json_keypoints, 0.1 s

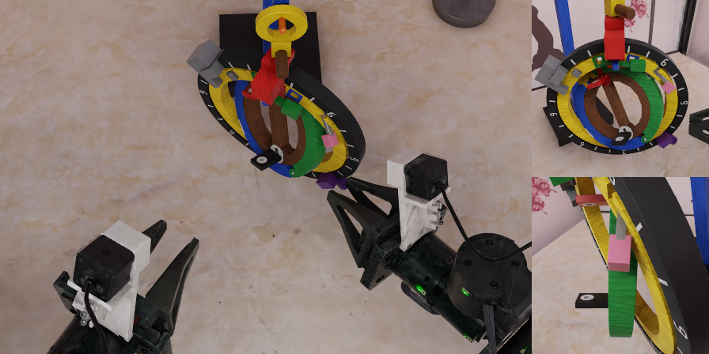R 240 -91 202, 73 66 -19, 60 -75 -29, 27. L 153 81 305, 85 -50 -16, -50 -86 0, 28. Camera -6 -1 845, 39 0 -92, 0 -100 0
{"right": {"points": [151.7, -169.6, 224.3, 225.3, -73.1, 208.9, 253.7, -108.6, 195.1]}, "left": {"points": [50.9, 140.8, 324.4, 141.2, 60.5, 304.9, 165.4, 102.2, 305.1]}}

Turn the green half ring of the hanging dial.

{"right": {"points": [145.7, -176.3, 216.5, 219.3, -80.6, 196.7, 247.2, -116.7, 183.1]}, "left": {"points": [50.9, 140.7, 324.5, 141.1, 60.4, 304.6, 165.4, 102.3, 304.8]}}
